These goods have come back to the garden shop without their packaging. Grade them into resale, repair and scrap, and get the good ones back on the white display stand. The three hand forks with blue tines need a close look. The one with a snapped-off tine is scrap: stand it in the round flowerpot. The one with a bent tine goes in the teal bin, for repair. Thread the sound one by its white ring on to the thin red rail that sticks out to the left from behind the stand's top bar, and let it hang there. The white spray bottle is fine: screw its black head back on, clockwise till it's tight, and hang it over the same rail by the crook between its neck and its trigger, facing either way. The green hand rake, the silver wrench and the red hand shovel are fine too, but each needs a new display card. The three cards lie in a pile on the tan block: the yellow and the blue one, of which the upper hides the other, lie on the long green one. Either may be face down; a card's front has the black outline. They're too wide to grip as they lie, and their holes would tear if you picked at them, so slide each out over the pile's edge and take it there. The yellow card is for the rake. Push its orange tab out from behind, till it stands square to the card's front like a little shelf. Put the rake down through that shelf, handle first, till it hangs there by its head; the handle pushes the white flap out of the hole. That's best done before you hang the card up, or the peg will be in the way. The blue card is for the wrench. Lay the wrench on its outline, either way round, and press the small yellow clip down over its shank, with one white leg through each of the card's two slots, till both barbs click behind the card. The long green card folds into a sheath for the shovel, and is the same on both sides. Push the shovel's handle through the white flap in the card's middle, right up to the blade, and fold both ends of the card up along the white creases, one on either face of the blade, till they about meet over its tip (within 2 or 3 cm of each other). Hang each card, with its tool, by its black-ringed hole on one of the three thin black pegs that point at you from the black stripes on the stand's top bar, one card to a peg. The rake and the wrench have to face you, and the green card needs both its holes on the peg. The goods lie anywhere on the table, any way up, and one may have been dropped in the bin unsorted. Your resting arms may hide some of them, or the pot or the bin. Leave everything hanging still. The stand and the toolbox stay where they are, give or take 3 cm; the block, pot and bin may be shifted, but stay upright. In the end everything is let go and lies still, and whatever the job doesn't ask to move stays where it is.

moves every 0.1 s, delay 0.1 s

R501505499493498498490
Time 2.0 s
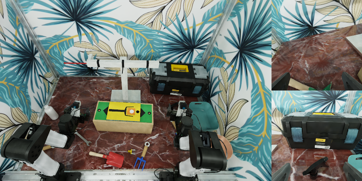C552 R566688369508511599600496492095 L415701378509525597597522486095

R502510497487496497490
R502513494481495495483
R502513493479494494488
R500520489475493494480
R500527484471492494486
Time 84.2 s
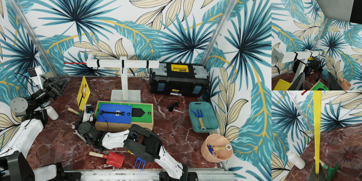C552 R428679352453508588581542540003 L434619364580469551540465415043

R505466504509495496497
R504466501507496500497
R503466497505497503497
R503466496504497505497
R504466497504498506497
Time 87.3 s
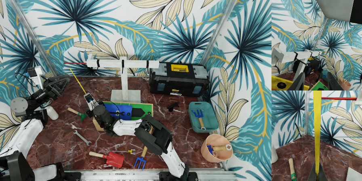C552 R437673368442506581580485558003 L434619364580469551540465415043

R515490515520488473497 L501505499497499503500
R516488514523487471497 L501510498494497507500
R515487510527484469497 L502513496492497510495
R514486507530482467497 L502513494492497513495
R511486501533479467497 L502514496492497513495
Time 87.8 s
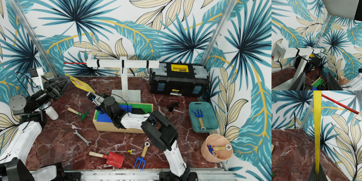C552 R446673377434508575560446559003 L434621364580476555544462419040

R509486496535478467497 L501517498491497513500
R507487489537476469497 L502521497490497513500
R505488485538475470497 L502521496489497514500
R505488481539474472497 L502521494489497514494
R505488479540474474497 L503521493489497515494
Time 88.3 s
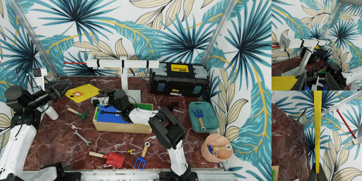C552 R452672378420509560519409538003 L434626363580494560553460425035

R504489479535477479497 L503524493488496516493
R503490480530480484497 L503526493487496517500
R501492484519486490497 L504529491485495519493
R501495488511491494497 L503534490482495522495
R501495492505495497497 L502542489477493526500
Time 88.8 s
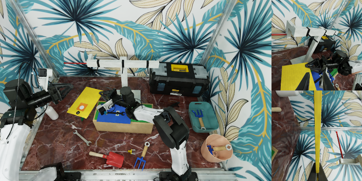C552 R455671375410508543493400503003 L434633361575517564565461435024

R501494495502497498497 L501548488473492531500
R502493496 L499554485470490534500
R502493497 L496556483469489537500
R502493498 L492554483470488537500
R502495500 L488550483471487536500
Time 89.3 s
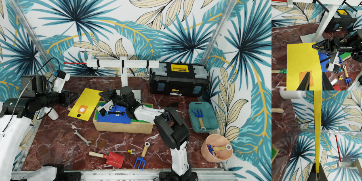C552 R455670374409509540490400499003 L436648356556560556582469451023

L486545488479489528500
L487540492485490520500
L489533496492493512500
L495530500496495506500
L499522501498498503500
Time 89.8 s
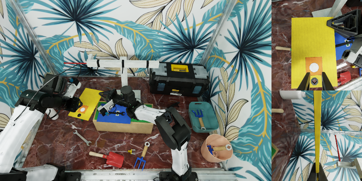C552 R456669374409509540490401500003 L433664351531585543592485464023

L501510503
L502500504
L503499503
L503499502
L502500501
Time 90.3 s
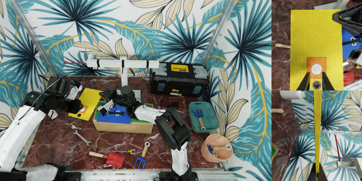C552 R456669374409509540490401500003 L432668351529586542593486466023

hold
hold
hold
L501498499
hold
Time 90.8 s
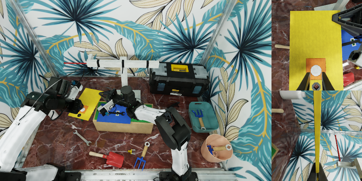C552 R456669374409509540490401500003 L432668352529585543593486465023

hold
hold
hold
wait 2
L500506500
L500512501
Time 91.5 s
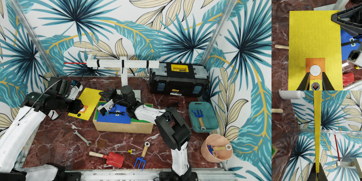C552 R455669374409509540490400500003 L433668352529585544593486465023

L501517501499499500500
L501516502
L502513504
L502511505
L503511506
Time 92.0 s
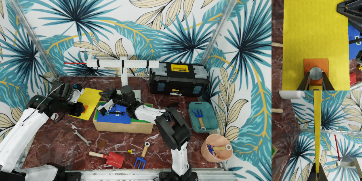C552 R456669374409509540490401500003 L432674351528586542593486466023

L504512507
L504512509
L504511511
L504509510
L504509510
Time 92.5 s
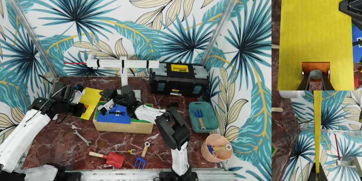C552 R456669375409509541490401500003 L433677353529585544593486466023

R499500498 L504510511
R498500498 L504510511
R497500497 L504510512
R497499496 L505509512
R497499496 L504507511
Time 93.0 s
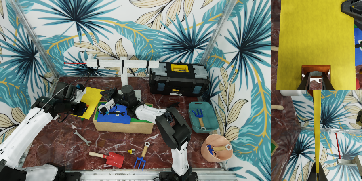C552 R457670375410510542489401500003 L434678355529585544593486466023

R497499496 L503505509
R497499496 L503504507
R497498496 L503504507
R497499497 L503504507
R497499497 L503504507
R498498497 L503503507
